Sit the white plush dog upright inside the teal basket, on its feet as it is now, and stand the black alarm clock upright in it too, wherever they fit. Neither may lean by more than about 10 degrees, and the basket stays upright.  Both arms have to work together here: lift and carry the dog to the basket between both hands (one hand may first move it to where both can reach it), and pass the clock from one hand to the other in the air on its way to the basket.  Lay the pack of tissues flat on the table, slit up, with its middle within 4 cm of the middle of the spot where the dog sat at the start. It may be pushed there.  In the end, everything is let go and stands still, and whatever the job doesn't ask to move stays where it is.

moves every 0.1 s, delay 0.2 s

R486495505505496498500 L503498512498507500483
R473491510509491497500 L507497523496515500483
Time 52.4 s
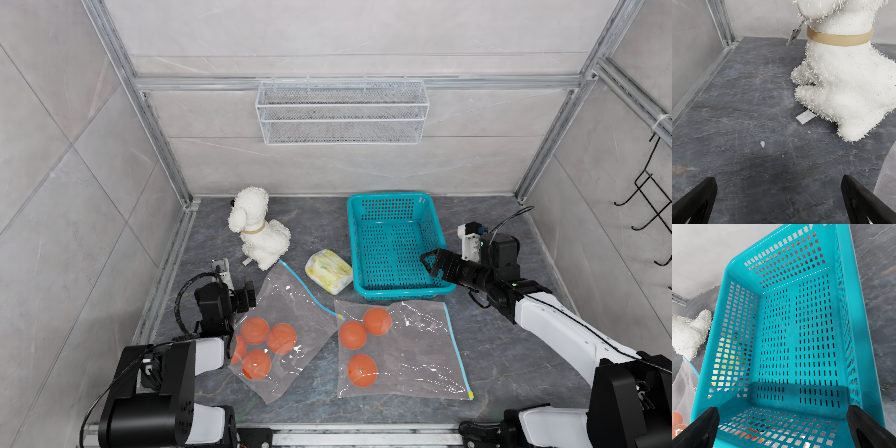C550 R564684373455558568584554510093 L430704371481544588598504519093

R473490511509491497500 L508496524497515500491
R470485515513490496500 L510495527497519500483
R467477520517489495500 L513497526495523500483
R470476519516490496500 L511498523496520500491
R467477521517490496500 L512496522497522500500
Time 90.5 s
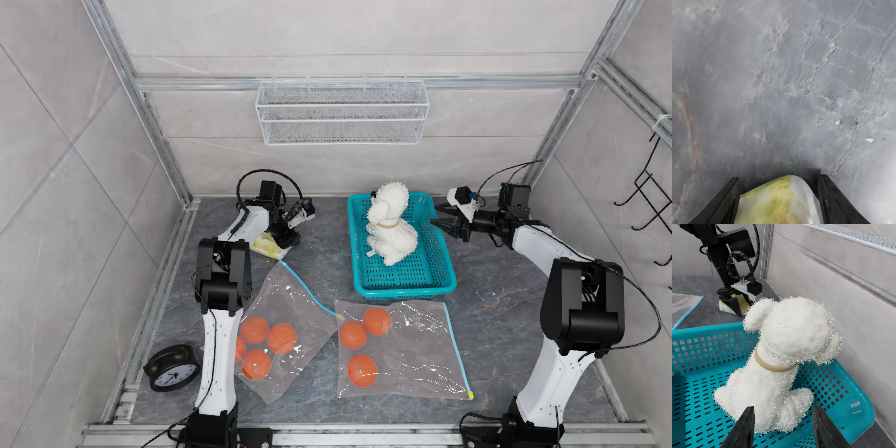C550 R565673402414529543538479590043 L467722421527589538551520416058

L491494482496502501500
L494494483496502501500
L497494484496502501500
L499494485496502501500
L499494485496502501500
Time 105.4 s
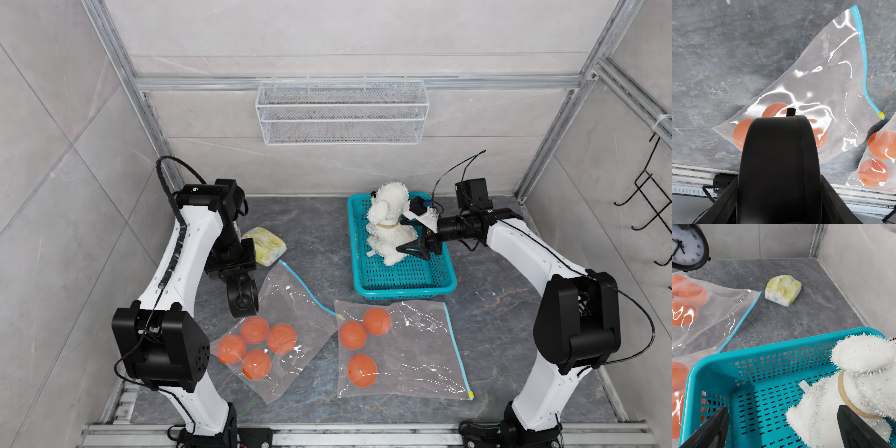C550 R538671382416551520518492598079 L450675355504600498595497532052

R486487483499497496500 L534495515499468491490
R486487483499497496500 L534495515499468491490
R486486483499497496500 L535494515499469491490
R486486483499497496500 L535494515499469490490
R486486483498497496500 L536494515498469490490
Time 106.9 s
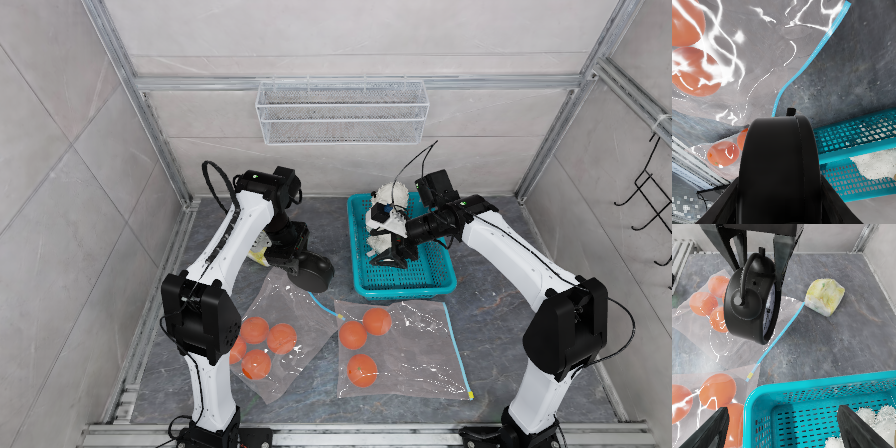C550 R521664368422562505504497600079 L481677365524597496525498597052

R495503495496500497500 L519492505499488494490
R494502494496500498500 L521493505499489493490
R494503494496500498500 L521493505499490493490
R495503494496500498500 L521494505498490493490
R494503495496500497500 L521494505498490494490
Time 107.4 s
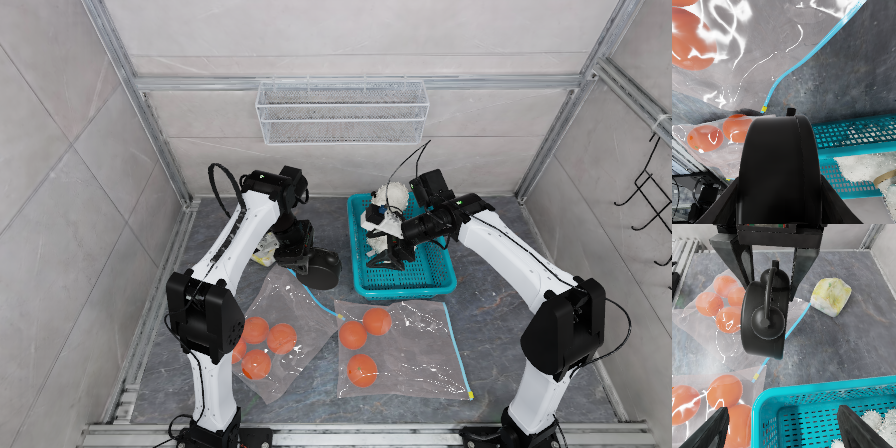C550 R519663366422563503503498600079 L485677365527596497512500599052

R495503496497500498500 L519493505499492494490
R496503497497500498500 L516492504500495494490
R499504497497500498500 L513492503501497495490
R499504498497501498500 L512492503501498495490
R499504498 L511492503501499495490
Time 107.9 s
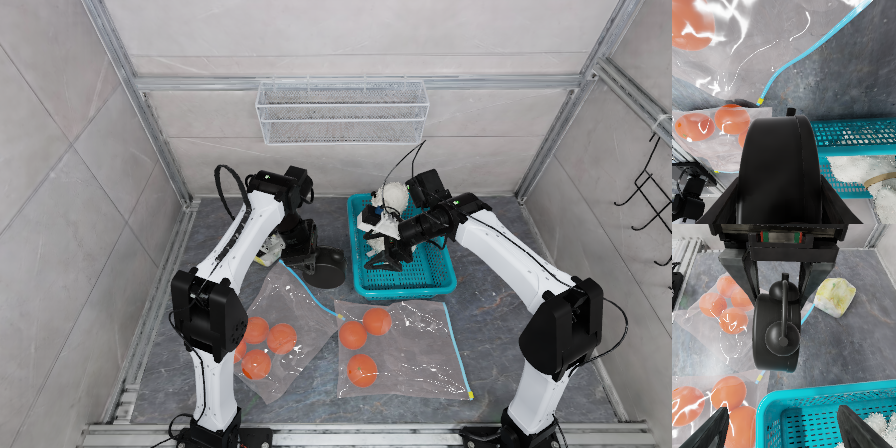C550 R518663365423564502502499600079 L487677366528596496504503600052

R498503498 L511492503501499495490
R498503498 L510494502501499496490
R499502499 L507497500
L504499500
hold
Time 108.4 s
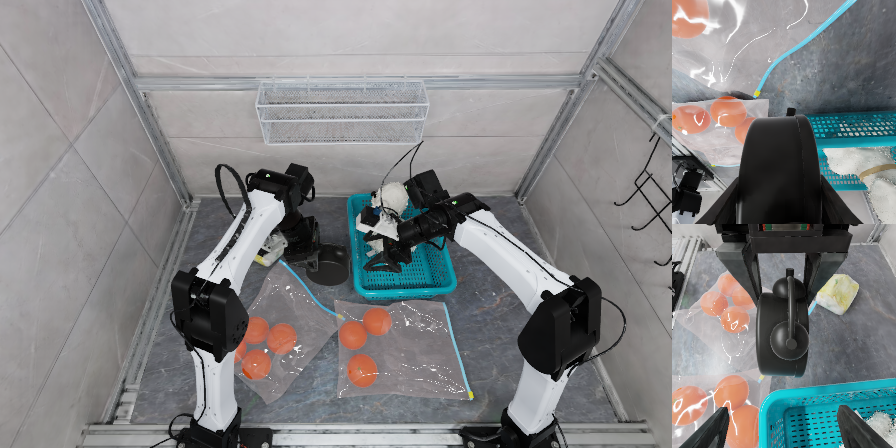C550 R517664364424565501503501600079 L490676366532595497503502600052

hold
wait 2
R488504501
R479508501
R473510502
R475510505
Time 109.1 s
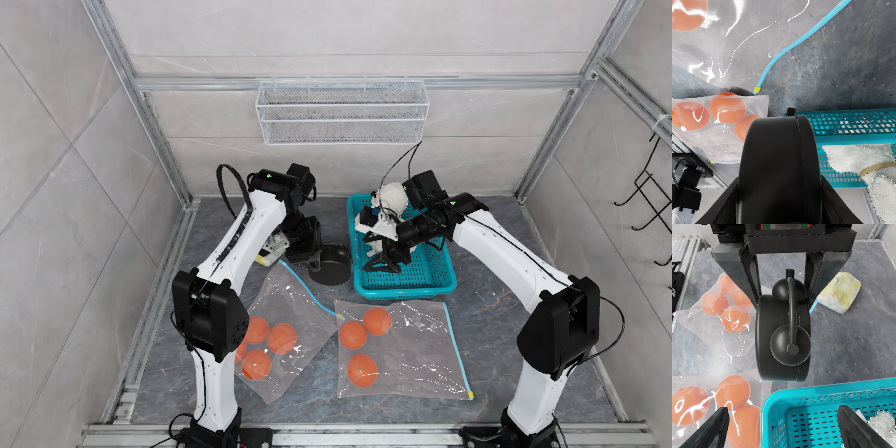C550 R514666363425566499502503600079 L490676366533595497503502600052

R483505507
R487503508503501502500
R488502507503501502500
R489502506503501502500
R489504505
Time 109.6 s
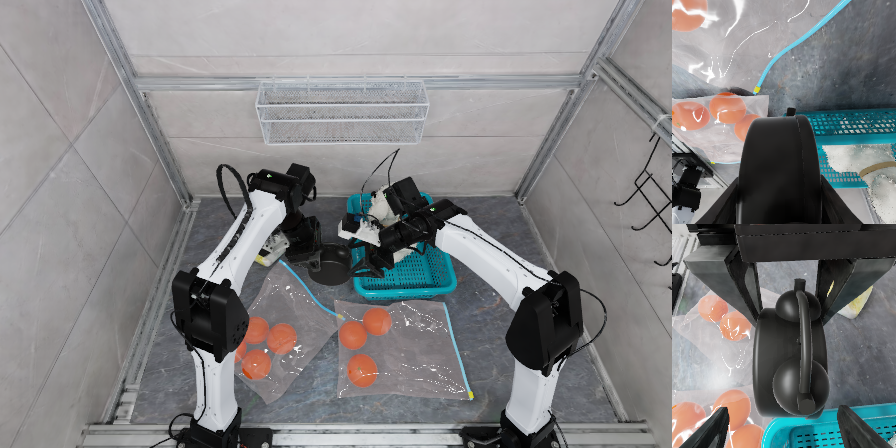C550 R508669364425566499502503600079 L490676366533595497503502600052

R490504504
R491506504
R491507503
R493507503
R496506503
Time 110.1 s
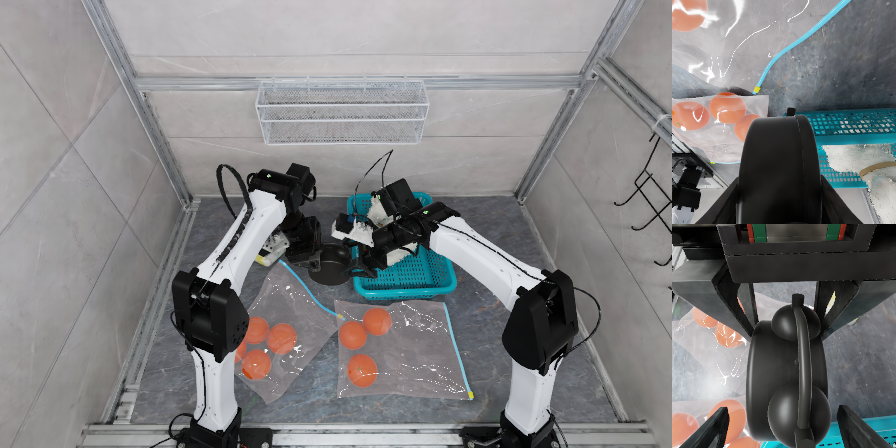C550 R504670364424565500502502600079 L490676367533595498503502600052

R498504503
R499504502
R499504502
R499504502
R499504501
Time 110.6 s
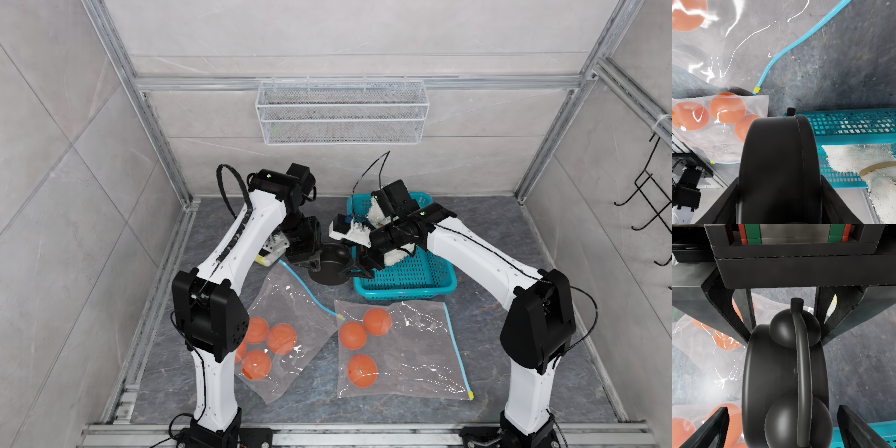C550 R503670365424565501503501600079 L490676367533595498503502600052

R500505500
R500504500
R500502500
hold
hold
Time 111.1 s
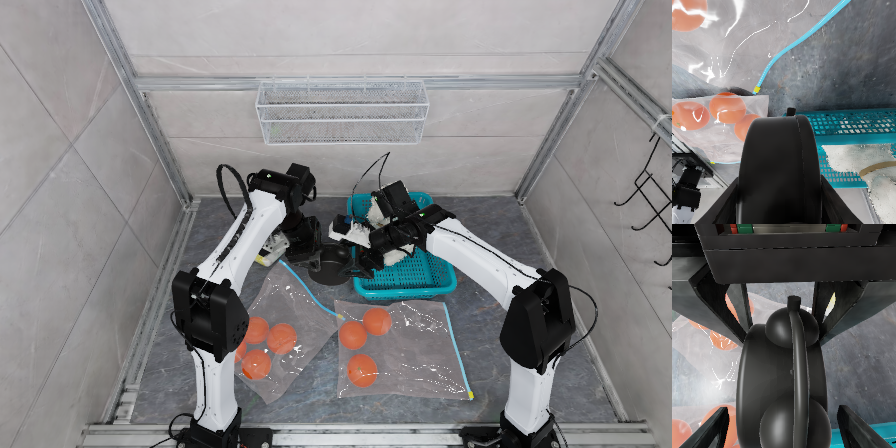C550 R503672365424565501503501600079 L490676367533595498503502600052

hold
R500499499500500500460
R500499499500500500460
R500500499500500500460
R500499500500500500460
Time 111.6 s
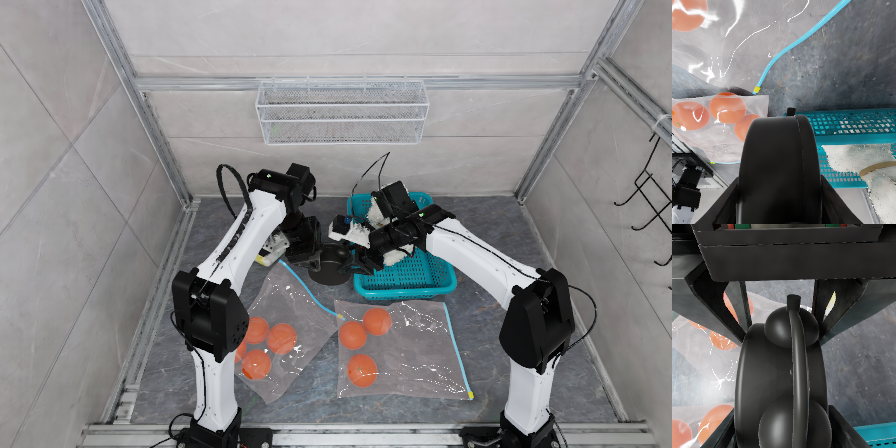C550 R503672365424565501503502600052 L490676367533595498502501600052

R500499500500500500460
R500499500500500500460
hold
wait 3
L499500499500500500529
L499500499500500500529
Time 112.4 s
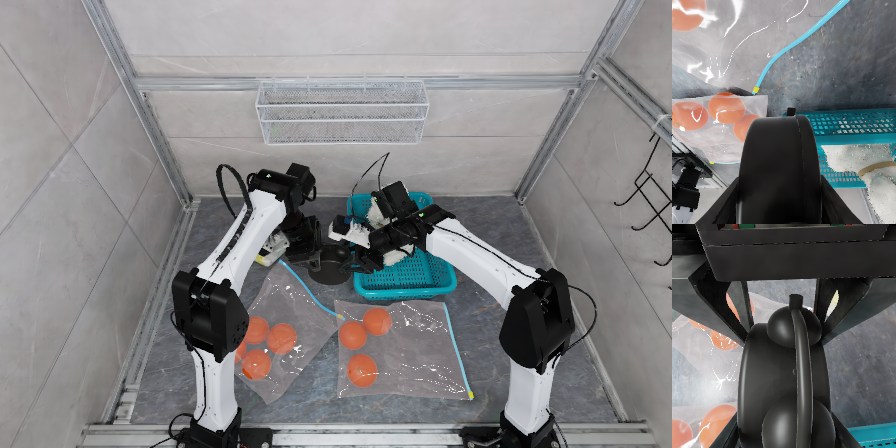C550 R503672365424565501503502600052 L490676367533595498502501600054

L500500499500500500525
R499497500
R499495500
R498495500
R499494500 L484500500
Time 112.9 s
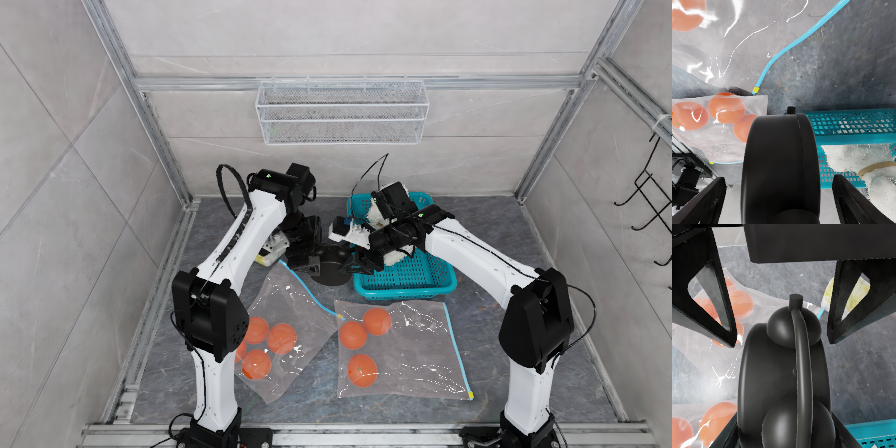C550 R504673365425566501503502600052 L490676367533595498502501600080

R500493501 L470500501
R500492501 L467500500
R511484506 L464497502501497500500
R521474512501498502490 L467495503501495499500
R524472513502497502490 L473495502501494499500
R533481509502496502490 L474495505501492499500
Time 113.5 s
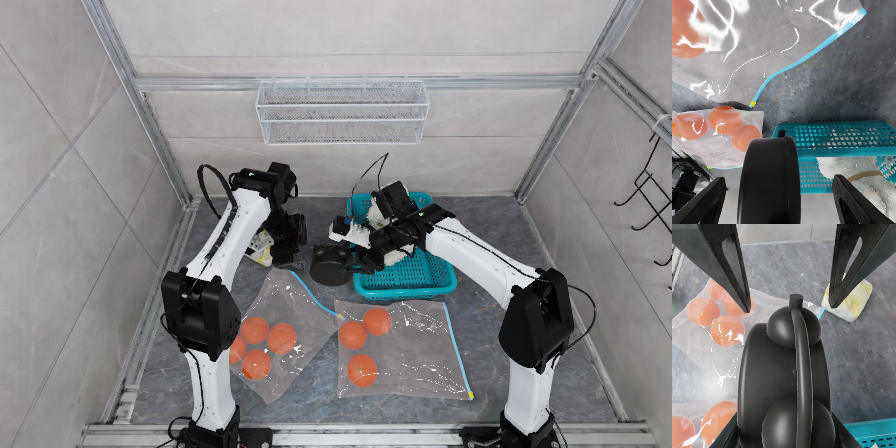C550 R506668368425566502504501600052 L478676370533595500497500600080

R539494498500493500490 L477496506501490499500
R544500493499492500490 L477496509502489499500
R533497491500492501490 L483496507502491499500
R533494494501492502490 L483495508502490499500
R535492496501492502490 L481495509502488499500
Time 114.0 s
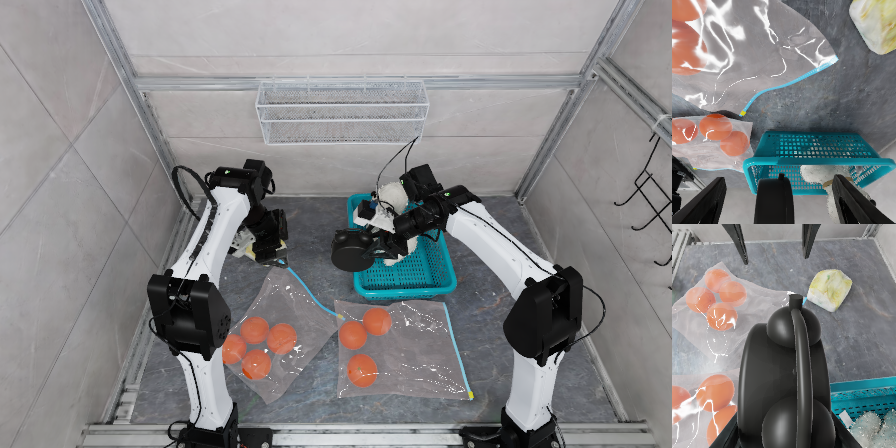C550 R520667372425567502503500600052 L469675373533594505488499599080

R539491499501491503490 L477495512502486499500
R530491501501493503490 L481495509502488499500
R529498503500493503490 L490495506502492500500
R530505502498492502490 L497495503502496500500
R529504503498492503490 L499495501502497500500
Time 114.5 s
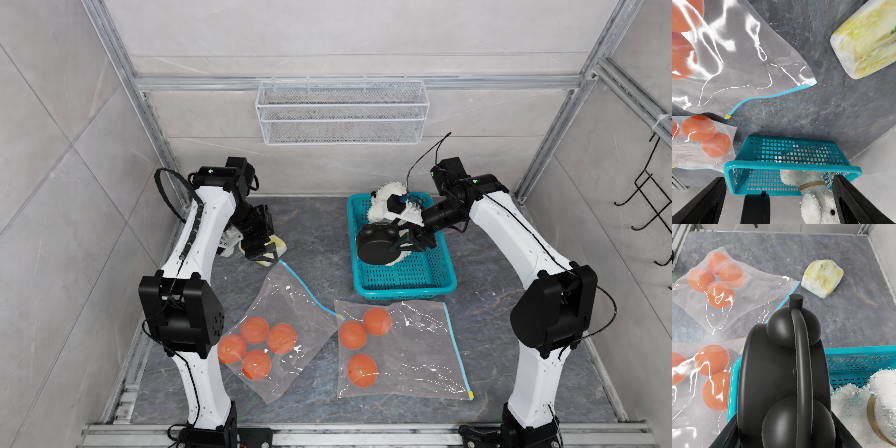C550 R535665376425567501497496600052 L463675376532594510476498597080

R529514502498492503490 L499495501
R526522499498492503490 L499495501
R516532494498491503490 L499496500
R510539492497491503490 L499498500
R504533490497493504490
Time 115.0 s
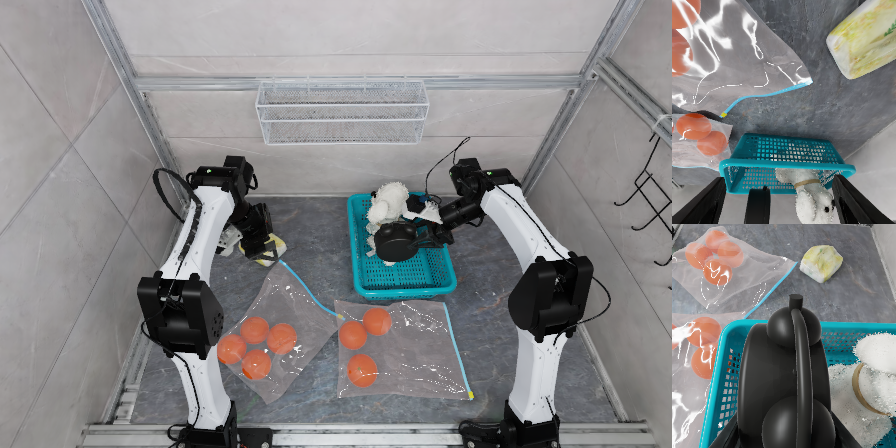C550 R546672381426567498492494600052 L463674377533594512474497597080

R502534494498494504490
R501534495499495504490 L499502499
R501525496499496504490 L499502499
R501526496498497504490
R501524497498498504490
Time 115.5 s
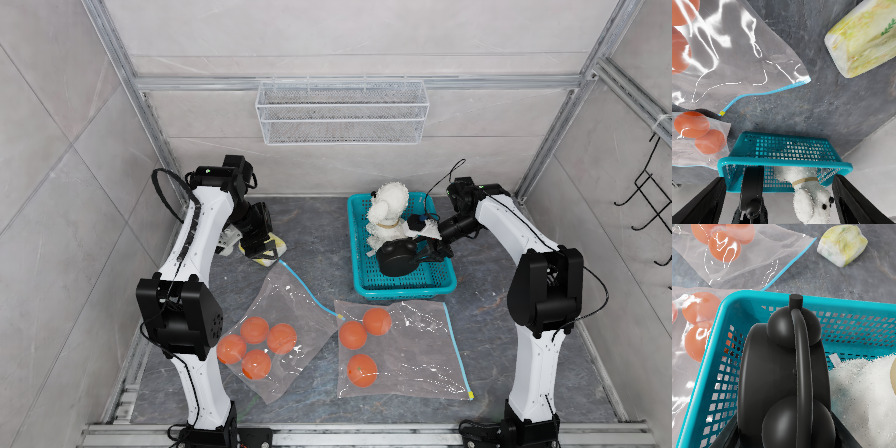C550 R547687379427568491485496599052 L463674377533594512474497596080

R501523495498499504490
R500522495497499504490
R500518495497500504490
R500514496497500504490
R500512494496500504490
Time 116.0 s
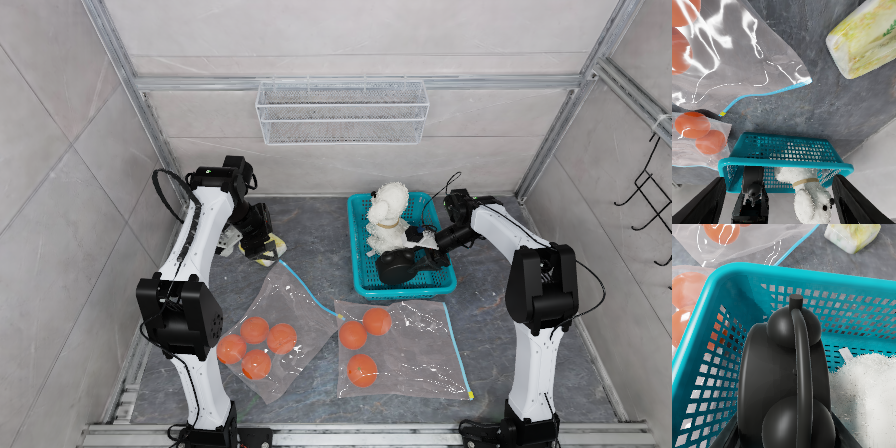C550 R547696379427568492484495598052 L463674377533594512474497596080

R500511494496500504490
R500511493496500504490
R500511493495500504490
R500511493495500504490
R500508493495500504490
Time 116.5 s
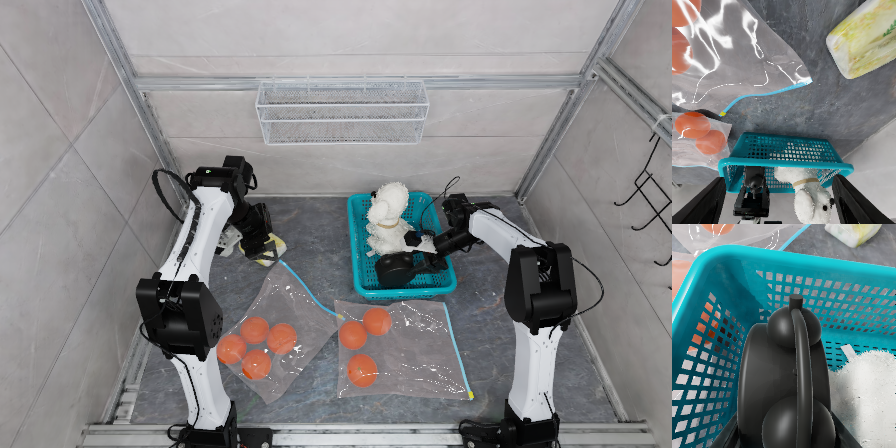C550 R547699379427568492484493598052 L463674377533594512473497596080

R500506491495500504490
R501505491495500503490
R501505491495500503490
R502505491494499502490
R502505491494499502490
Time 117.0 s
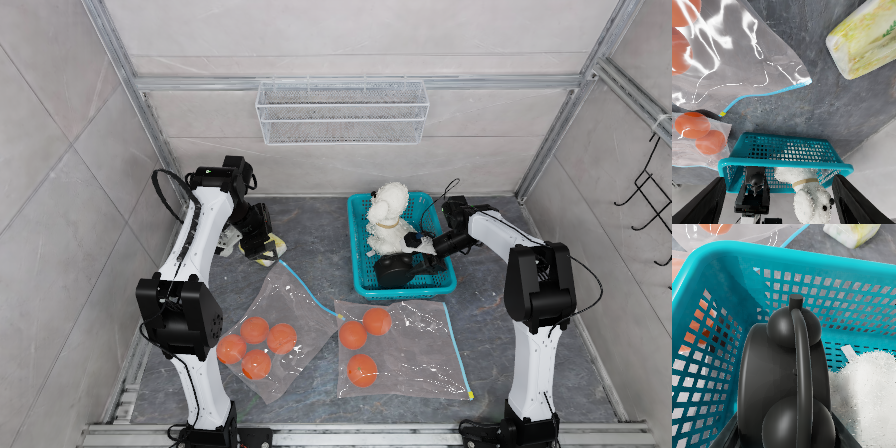C550 R547700380425566493484493598052 L463674377532594512473497596080

R501504491495499501490
R501504491495500500490
R501504492495500499490
R501504494496500499490
R502504494496500498490
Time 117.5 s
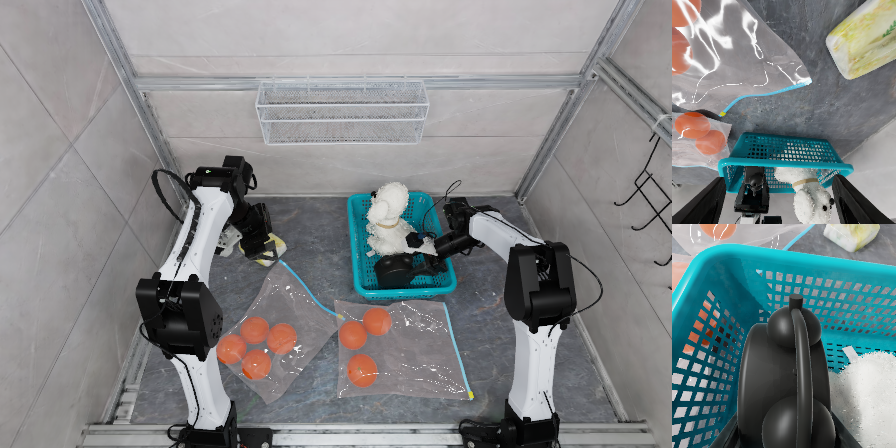C550 R547700379423564492484493598052 L463674377532594512473497596080

R502504496497500498490
R502504498
R502504499
R502504499
R502504499
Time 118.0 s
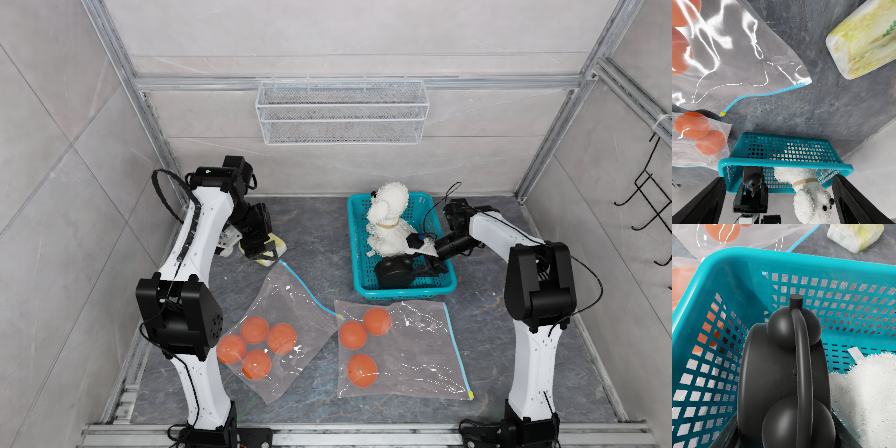C550 R547700378423563490483495599052 L463674377532594512473497596080

R502503499
R501503499
R501503499
R502503499
R502503499
R501503499
R501503499
R501503499499501499514
R501502499499501499514
R501502499499501499512
R497495504504500502500
R496489507507499504500
R496488508507499504500
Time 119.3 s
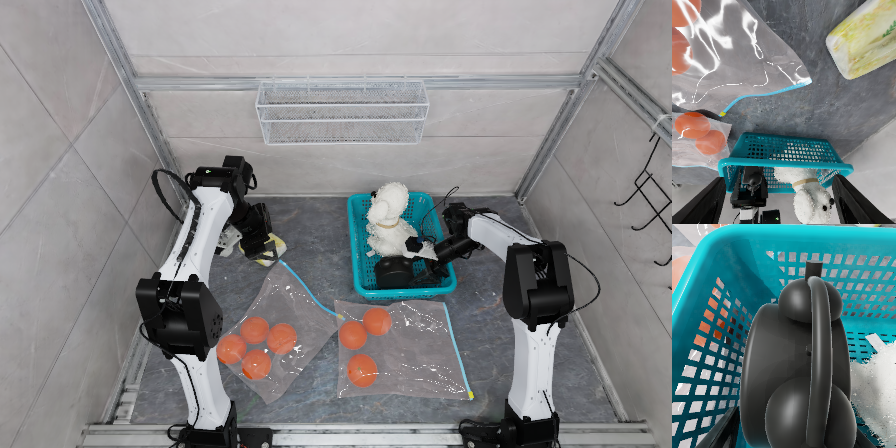C550 R548704376427567486485503599064 L463674377532594512473497596080

R499476508507500504500
R502465508506501504500
R507452508506502504500
R510441508506503504500
R518433506505505504500
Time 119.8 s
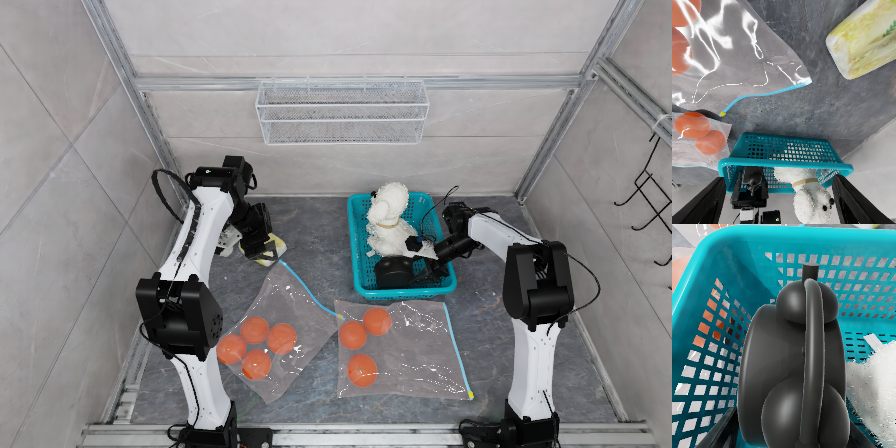C550 R549700378426567488486502599064 L463674377532594512473497596080

R522431504504507503500
R526430501502508503500
R528429500501508503500
R519446497500506503500
R509466493499503503500
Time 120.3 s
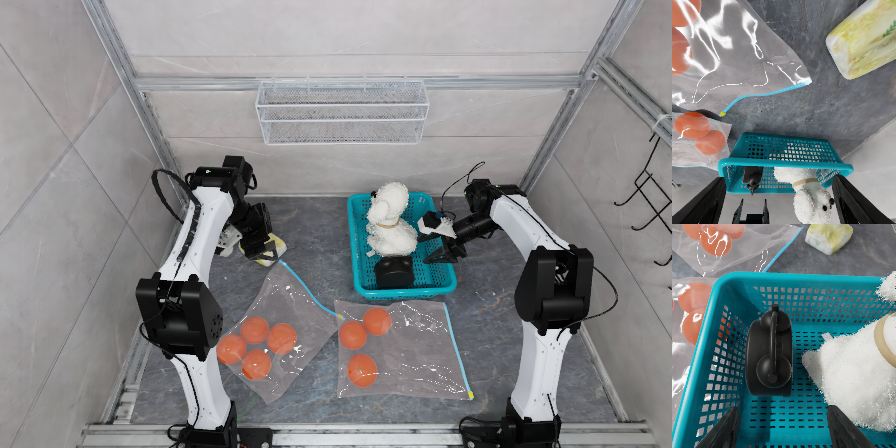C550 R560678383425566500496496600064 L463674377532594512473497596080

R500483490498500502500
R497487493
R497487496
R497487498503500502500
R497487499503500502500
